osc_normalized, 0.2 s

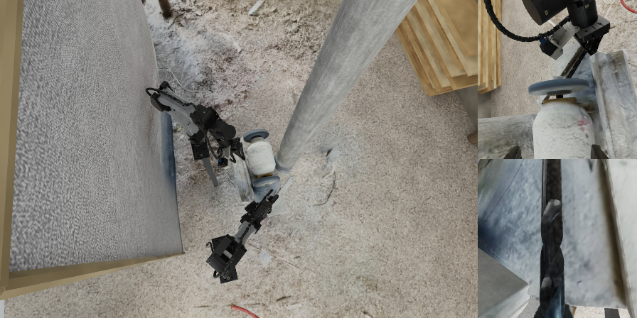R 219 -102 1233, 25 44 -86, 47 -84 -29, 11. L 168 85 1505, 38 -65 -66, -81 11 -57, 46. Camera 85 -245 2701, 7 27 -96, 97 -24 0

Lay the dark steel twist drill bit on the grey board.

[-0.002, -0.001, 0.000, -0.002, -0.003, 0.003, 1.00, 0.001, 0.003, 0.002, -0.009, -0.005, 0.000, -0.01]
